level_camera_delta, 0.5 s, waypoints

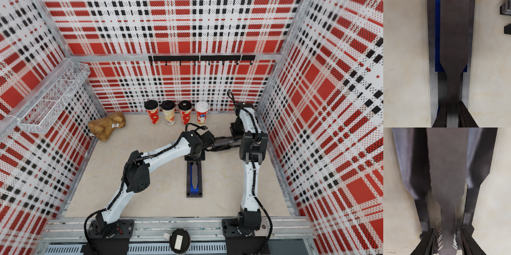R 263 823 605, -4 100 -5, 11 -4 -99, 33. L 12 790 449, 0 96 29, 100 0 0, 14. Camera 883, 0 76 64, 100 1 0

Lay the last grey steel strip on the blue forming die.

R499475499504498499505 L496511499499500503486
